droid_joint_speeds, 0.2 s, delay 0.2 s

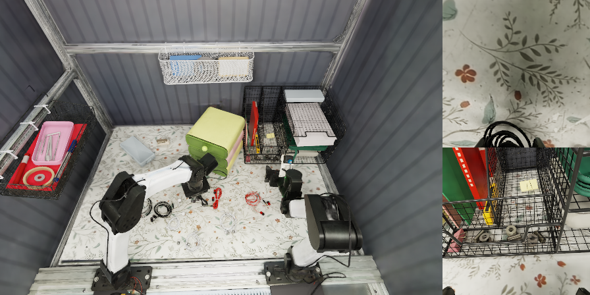R joints -5 89 21 47 -3 5, 389 -312 89, 93 1 -37, -3 -99 -10, 90. L joints -43 117 88 -57 -9 -65, 307 51 43, 14 7 -99, 38 -93 -1, 30. Camera -115 -48 877, 63 -2 -78, -3 -100 0

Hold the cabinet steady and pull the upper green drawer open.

[0.00, 0.00, 0.00, 0.00, 0.00, 0.00, 0.00, 0.01, -0.01, 0.00, 0.00, 0.00, 0.01, 0.74]
